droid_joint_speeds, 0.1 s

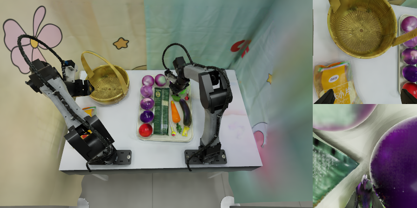R joints 16 115 76 -42 -5 -22, 378 -107 23, 12 13 -98, 61 -79 -3, 19. L joints 41 74 77 -78 30 34, 239 330 245, 50 -22 -84, -1 -97 25, 84. Camera -199 30 902, 49 -2 -87, -1 -100 2

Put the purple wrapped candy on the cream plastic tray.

[0.01, 0.02, 0.05, -0.07, 0.03, 0.00, 0.66, 0.00, 0.00, 0.00, 0.00, 0.00, 0.00, 0.10]
